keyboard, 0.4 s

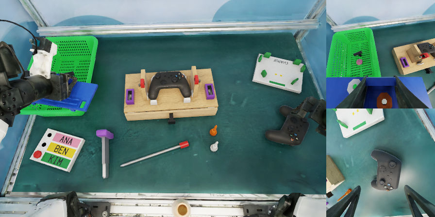R 425 603 263, -11 93 35, 80 29 -53, 90. L -305 462 348, 15 67 72, 98 0 -21, 52. Camera 708, -4 88 47, 100 5 0

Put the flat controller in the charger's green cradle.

R> f1 L> x6
